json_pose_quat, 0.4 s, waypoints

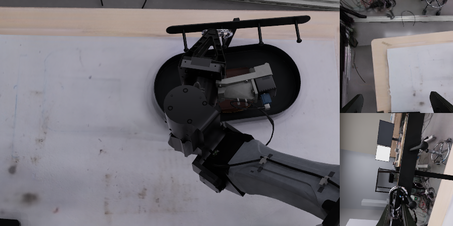R 335 -95 197, 98 -17 -9, -12 -19 -97, 17. L 274 350 322, 49 -1 -87, 0 -100 1, 92. Camera -6 -8 863, 30 -4 -95, 7 -100 6
{"right": {"position": [0.335, -0.095, 0.197], "rotation": [0.378, -0.531, 0.511, -0.560], "gripper": 0.017}, "left": {"position": [0.274, 0.350, 0.322], "rotation": [0.004, 0.968, 0.001, 0.251], "gripper": 0.092}}

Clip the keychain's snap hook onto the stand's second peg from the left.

{"right": {"position": [0.333, -0.099, 0.188], "rotation": [0.364, -0.534, 0.514, -0.563], "gripper": 0.000}}
